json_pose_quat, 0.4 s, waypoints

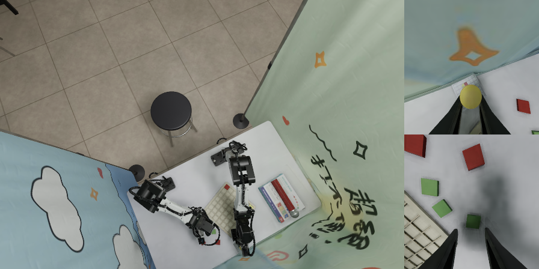R 259 -94 28, 21 -2 -98, -24 -97 -3, 46. L 461 56 58, 69 -26 -67, -35 -94 0, 28. Camera 133 -10 1358, -22 11 -97, 46 89 0
{"right": {"position": [0.259, -0.094, 0.028], "rotation": [0.003, -0.986, 0.125, -0.107], "gripper": 0.046}, "left": {"position": [0.461, 0.056, 0.058], "rotation": [0.074, 0.899, -0.164, 0.399], "gripper": 0.028}}

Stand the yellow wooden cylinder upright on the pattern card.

{"right": {"position": [0.258, -0.094, 0.027]}, "left": {"position": [0.452, 0.059, 0.044], "rotation": [0.070, 0.911, -0.166, 0.371], "gripper": 0.017}}
